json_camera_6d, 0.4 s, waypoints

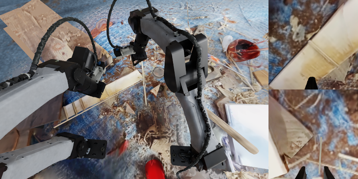R 0 -145 637, -23 45 86, -23 -88 40, 26. L -162 10 551, 9 23 97, 95 28 -15, 0. Camera 567, -4 -37 -93
{"right": {"position": [0.000, -0.145, 0.637], "rotation": [-0.946, 0.109, -0.306, -0.233, -0.885, 0.404], "gripper": 0.026}, "left": {"position": [-0.162, 0.010, 0.551], "rotation": [0.304, -0.933, 0.191, 0.948, 0.277, -0.155], "gripper": 0.000}}

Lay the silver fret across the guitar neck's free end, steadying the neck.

{"right": {"position": [-0.006, -0.149, 0.646], "rotation": [-0.944, 0.109, -0.310, -0.227, -0.899, 0.375], "gripper": 0.026}, "left": {"position": [-0.162, 0.009, 0.551], "rotation": [0.304, -0.934, 0.189, 0.948, 0.278, -0.154], "gripper": 0.000}}
